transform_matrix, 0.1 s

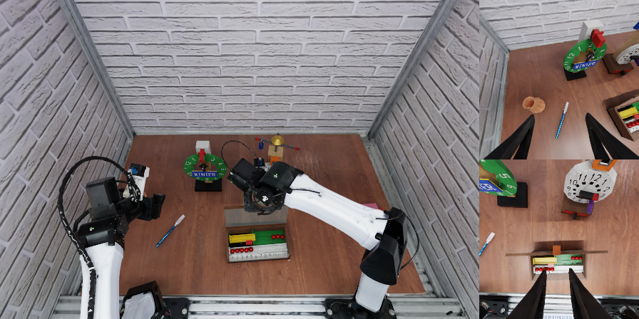R 267 -6 210, 38 4 -92, 7 -100 -1, 32. L 272 319 239, 76 -17 -63, -21 -98 2, 72. Camera -108 50 896, 62 0 -79, 0 -100 0
right matrix: 0.923 0.066 0.379 0.267 0.056 -0.998 0.038 -0.006 0.381 -0.014 -0.924 0.210; gripper: 0.032
left matrix: 0.618 -0.206 0.759 0.272 -0.118 -0.978 -0.170 0.319 0.777 0.015 -0.629 0.239; gripper: 0.072

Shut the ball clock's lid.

right matrix: 0.924 0.074 0.376 0.270 0.069 -0.997 0.026 -0.003 0.377 0.002 -0.926 0.204
left matrix: 0.618 -0.207 0.758 0.272 -0.118 -0.978 -0.170 0.319 0.777 0.015 -0.629 0.239
